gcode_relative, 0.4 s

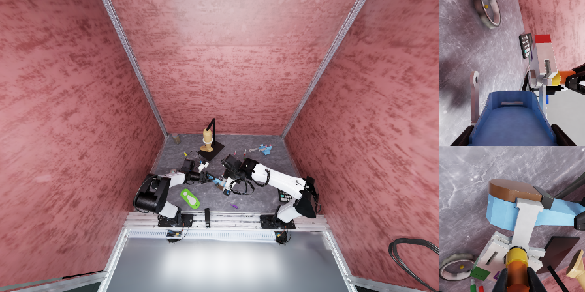R 213 -7 165, 27 27 -92, 27 90 34, 17. L 225 94 107, -1 -96 -29, -27 -28 92, 68. Camera -130 52 873, 64 0 -77, 1 -100 1

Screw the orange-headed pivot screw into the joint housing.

T1 G91 G1 X0.3 Y-0.4 Z0.3 A6.1 B10.6 C-28.7 S0.0
T2 G91 G1 X0.2 Y-0.1 Z0.4 A0.0 B0.0 C0.0 S27.1
